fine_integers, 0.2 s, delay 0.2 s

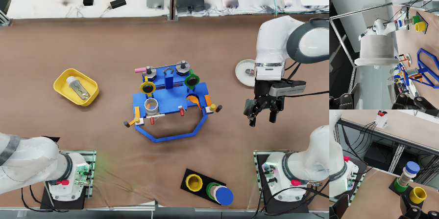R 144 -313 304, -79 -5 -61, -22 95 21, 84. L -210 534 425, 42 -91 -3, 21 13 -97, 53. Camera -14 30 934, 33 2 -94, 0 -100 -2
14416,-31295,30435,3600,-21968,-1145,8402,-21046,53435,42478,-1859,19650,-17989,5260

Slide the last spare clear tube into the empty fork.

19593,-34694,30794,3497,-22261,-751,8438,-22624,47380,42466,-4149,20216,-19524,1278
